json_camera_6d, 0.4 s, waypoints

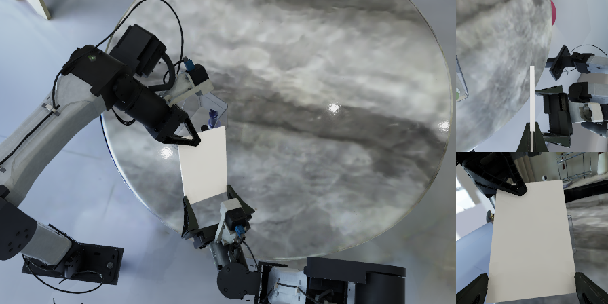R -38 87 814, -32 -90 30, 90 -20 38, 90. L -64 -23 766, 68 48 56, 42 37 -83, 3. Camera 957, 0 -29 -96
{"right": {"position": [-0.038, 0.087, 0.814], "rotation": [0.278, -0.392, -0.877, 0.905, -0.200, 0.376], "gripper": 0.090}, "left": {"position": [-0.064, -0.023, 0.766], "rotation": [0.603, -0.796, -0.047, 0.425, 0.371, -0.826], "gripper": 0.003}}

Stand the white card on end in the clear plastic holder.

{"right": {"position": [-0.038, 0.087, 0.814], "rotation": [0.278, -0.392, -0.877, 0.905, -0.200, 0.376], "gripper": 0.092}, "left": {"position": [-0.064, -0.023, 0.766], "rotation": [0.603, -0.796, -0.047, 0.425, 0.371, -0.826], "gripper": 0.000}}
